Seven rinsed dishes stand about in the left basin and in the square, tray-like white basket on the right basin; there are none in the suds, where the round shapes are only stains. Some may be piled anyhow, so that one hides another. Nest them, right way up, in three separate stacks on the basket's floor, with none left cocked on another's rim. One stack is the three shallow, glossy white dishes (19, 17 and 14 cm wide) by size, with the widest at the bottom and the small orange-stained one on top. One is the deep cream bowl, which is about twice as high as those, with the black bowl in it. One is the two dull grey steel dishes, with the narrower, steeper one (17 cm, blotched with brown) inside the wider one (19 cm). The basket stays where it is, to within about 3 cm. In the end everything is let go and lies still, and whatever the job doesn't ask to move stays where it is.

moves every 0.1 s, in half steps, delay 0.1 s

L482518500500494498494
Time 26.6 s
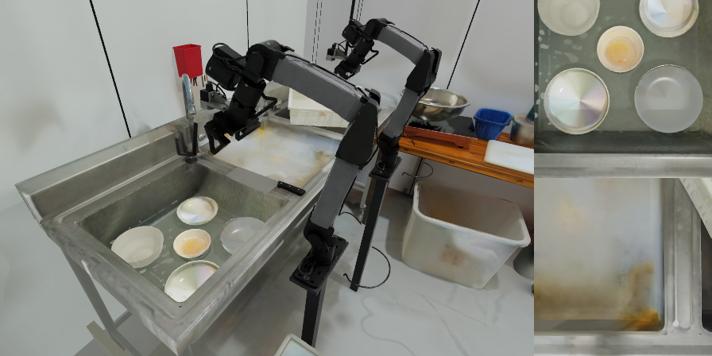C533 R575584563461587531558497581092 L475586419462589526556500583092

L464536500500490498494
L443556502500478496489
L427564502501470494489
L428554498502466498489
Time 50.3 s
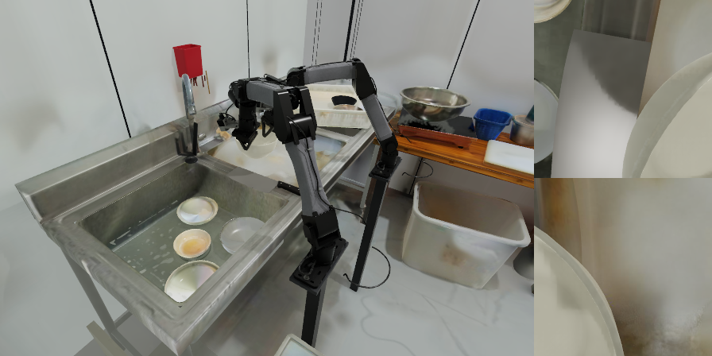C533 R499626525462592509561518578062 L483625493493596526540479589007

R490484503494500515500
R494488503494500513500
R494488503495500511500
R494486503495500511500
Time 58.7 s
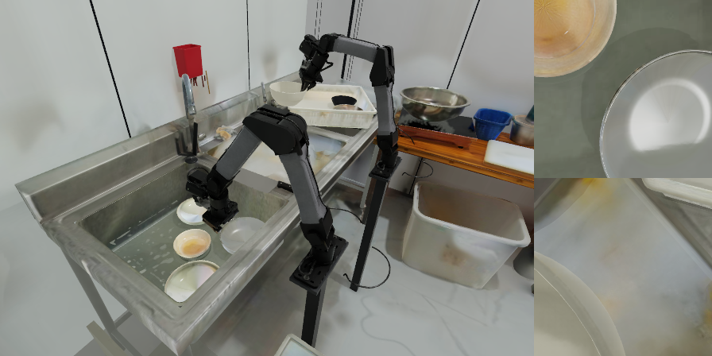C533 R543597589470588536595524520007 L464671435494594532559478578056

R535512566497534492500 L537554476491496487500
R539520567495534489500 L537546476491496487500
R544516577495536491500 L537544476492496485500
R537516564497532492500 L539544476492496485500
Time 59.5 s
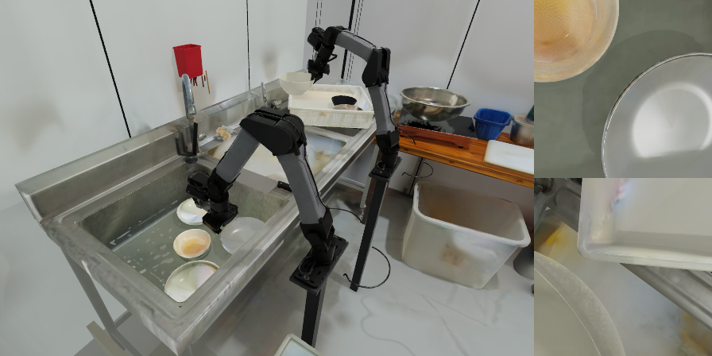C533 R555594608480589542597524496007 L463673435493594533559478577056

R543534565497532494500 L541544474492496483500
R543538565499532494500 L541544474492496483500
R548540578500534496500 L541544474492496483500
R535536568502528496500 L541544474490496483500
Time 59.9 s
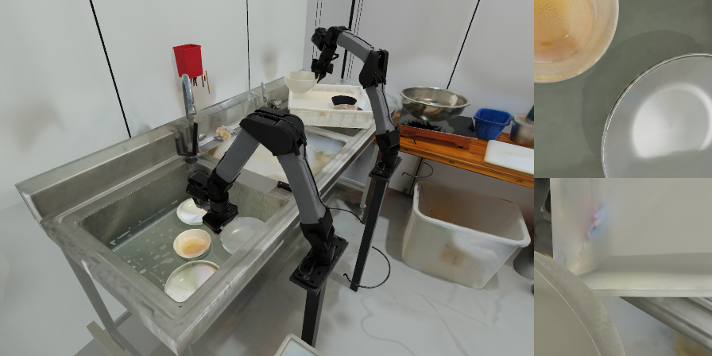C533 R562596616485589543596523484007 L464673435493594533559477578056

R538540575504530496500 L537538478492498485500
R535542580506530497500 L524522485495498491500
R536548593508532499500 L515512488496498496500
R527546583508528499500 L515510490496498496500
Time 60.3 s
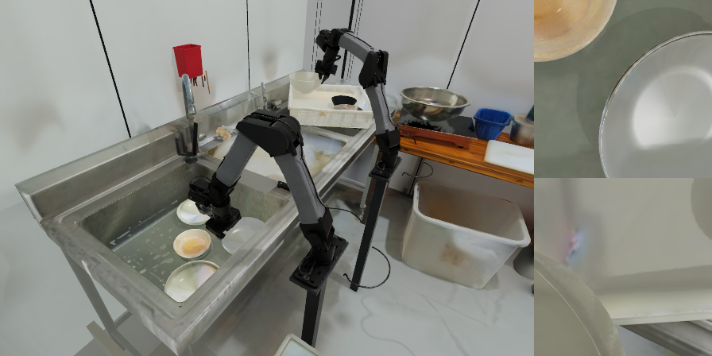C533 R569600623490590543594522474007 L467677433498595531558476578056

R530546588510528499500 L513510489496498496500
R530544588512528499500 L511508491
R530546590512528499500 L511508491
R526546577510524499500 L511508491
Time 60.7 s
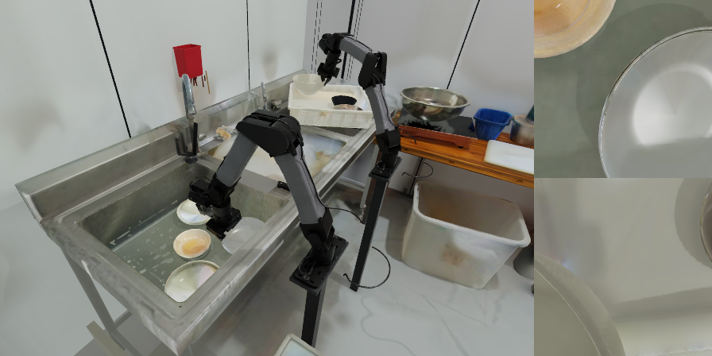C533 R575604632494589545591523466007 L467677433498595530558476578056

R523548569508522497500 L511508491
R515544562508518497500 L511508491
R512548558506518497500 L511508493
R514554554502518496500 L507506495
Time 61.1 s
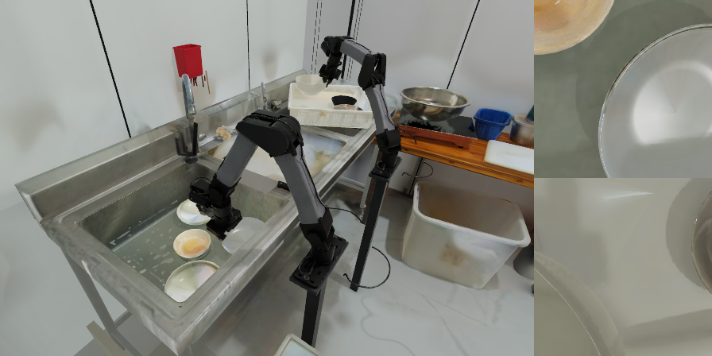C533 R578607637496588547590524463007 L468677432499595530557476578056

R515552550502516496500 L502504496
R511544544502516496500 L502502496
R506536539504514496500 L502502496
R502538536502512496500 L502502496
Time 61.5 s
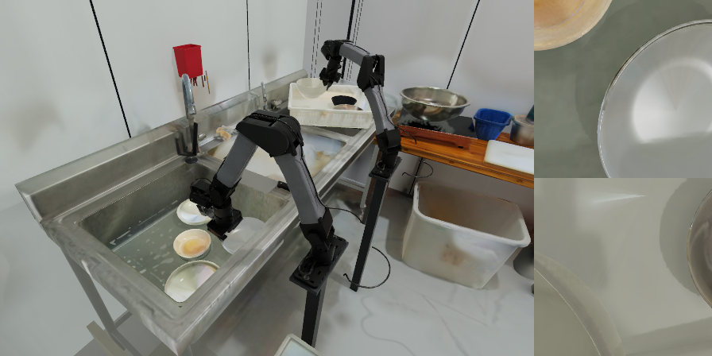C533 R580612639498589545589522460007 L468677432499595530557476578056

R502540534502512496500 L502502496
R502542534502512496500 L502502496
R502534532502512496500 L502502496
R505532531502512496500 L502502496
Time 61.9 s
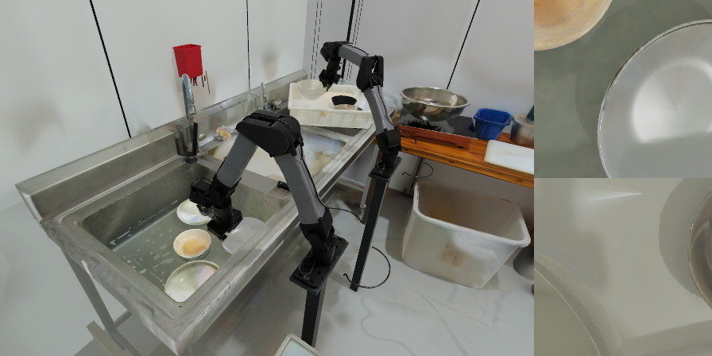C533 R580613639498590544589522460007 L468677432499595530557476578056

R505532531502512496500 L502502496
R505528529504512496500 L502502496
R505524529504512496500
R505524529504512496500
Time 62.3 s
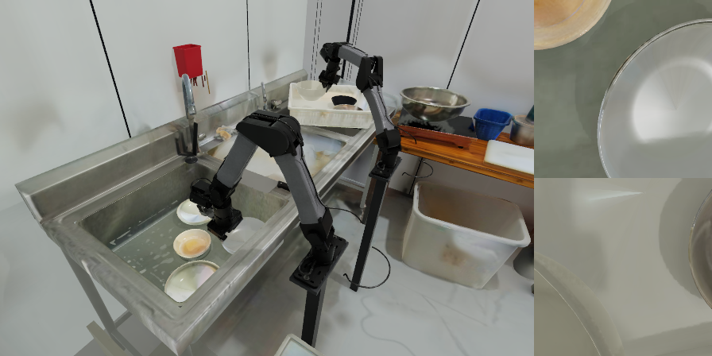C533 R579614640498590543589521460007 L468678432499595530557476579056

R505524527504512496500
R505524527504512496500
R505524527504512496500
R505524529504512496500
R505524527504512496500
R503522525504510496500
R504516523504508496500
R504516523504508496500
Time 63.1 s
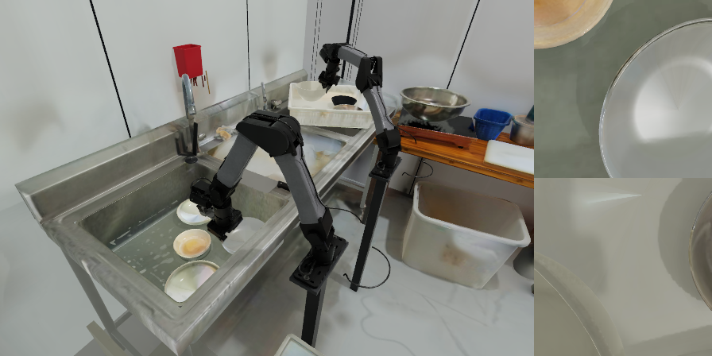C533 R580615641499590544588521458007 L468678432499596529557477579056

R504516521504508496500
R504516521502508496500
R504516521502508496500
R504516521502508496500
R504516517502508496500
R506514515502508496500
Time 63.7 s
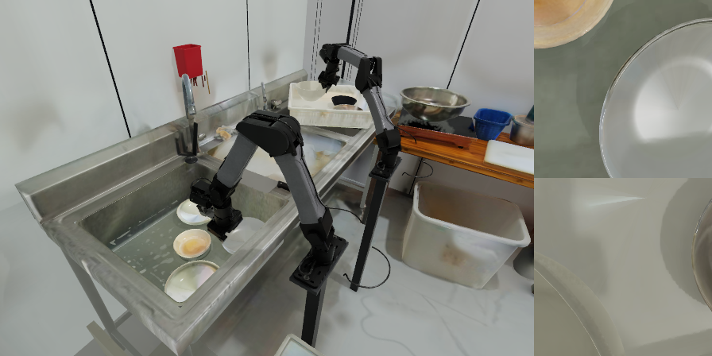C533 R579616641499590544588521458007 L468678432499596529557477579056

R506514515502508496500
R506514515502508496500
R506514515502508496500
R506514515502508496500
R504514515502506498500
R503512512
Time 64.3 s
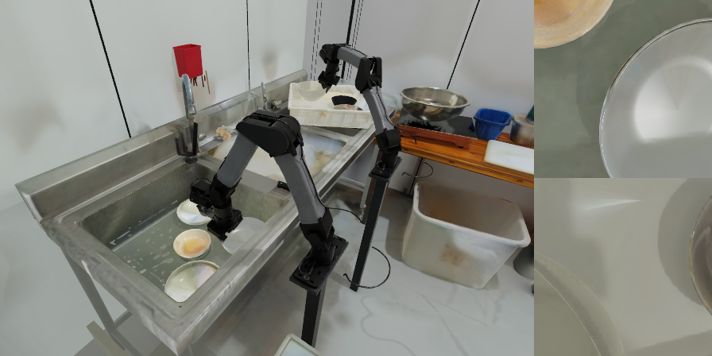C533 R580617642501590545588521456007 L468678432499596529557477579056

R501506508
R499502506
R500502504
R500502504
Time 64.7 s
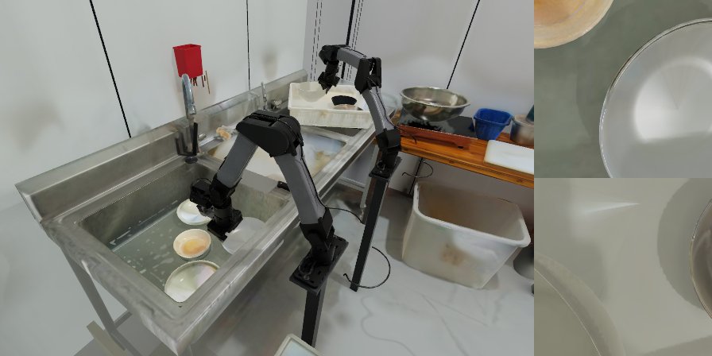C533 R580617643501589545587521456007 L468678432499596529557477579056

hold
hold
hold
hold
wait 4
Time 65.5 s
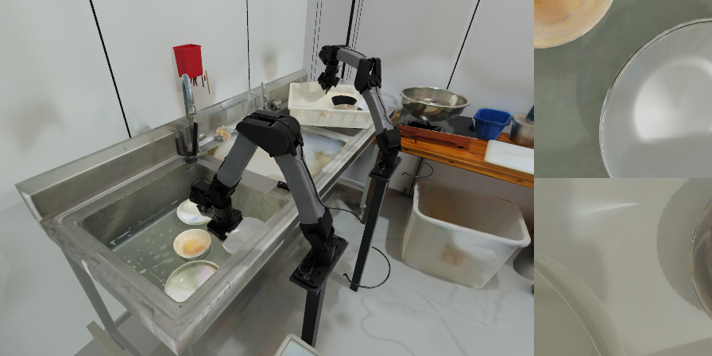C533 R580618643502589545587521456007 L468678432499596529557477579056

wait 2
R500516502
R500536502500504500500
R500566500498506502500
R503576494498508502500
